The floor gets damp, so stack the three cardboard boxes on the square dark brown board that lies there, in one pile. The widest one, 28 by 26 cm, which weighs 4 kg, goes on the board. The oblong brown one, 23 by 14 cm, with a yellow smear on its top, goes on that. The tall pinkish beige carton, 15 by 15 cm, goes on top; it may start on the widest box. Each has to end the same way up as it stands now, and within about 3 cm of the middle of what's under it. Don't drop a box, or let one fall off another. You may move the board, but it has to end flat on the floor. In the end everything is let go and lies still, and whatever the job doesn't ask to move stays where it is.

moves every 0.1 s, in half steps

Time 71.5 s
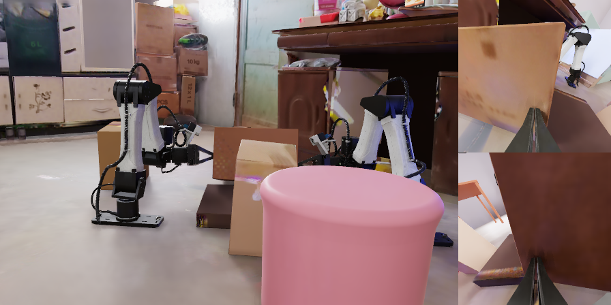C511 R564574581400499493493529596004 L491571584599506515517471406002

R434374432559472520500 L545406342557586482500
R434374432559472520500 L545406342557586482500
R434374432559472520500 L545406342558586483500
R434376432559472520500 L545408342558584483500
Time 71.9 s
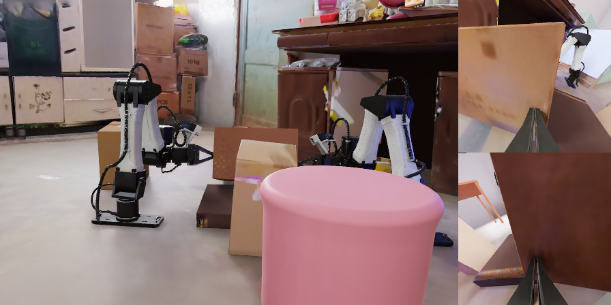C511 R564574581400499493493529596004 L491571584599506515516470406002

R434376432559472520500 L545408342558584483500
R433374427560470521500 L545408342559584482500
R434374422563468521500 L548408342562582481500
R435372418566466521500 L548408342565582481500
R435372415567466522500 L549408343567580482500
R435370412570464522500 L551408345568578481500
